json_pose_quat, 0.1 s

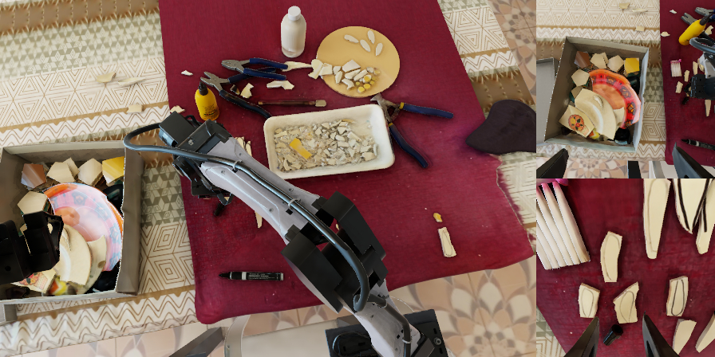R 371 47 31, 4 2 -100, -9 -100 -2, 38. L 273 281 315, 50 3 -87, 2 -100 -2, 92. Camera 153 -22 743, 30 -4 -95, -17 -98 -1
{"right": {"position": [0.371, 0.047, 0.031], "rotation": [0.011, -0.999, 0.045, -0.021], "gripper": 0.038}, "left": {"position": [0.273, 0.281, 0.315], "rotation": [0.013, -0.966, -0.005, -0.257], "gripper": 0.092}}

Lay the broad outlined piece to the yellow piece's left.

{"right": {"position": [0.370, 0.047, 0.030], "rotation": [0.010, -0.999, 0.040, -0.018]}}
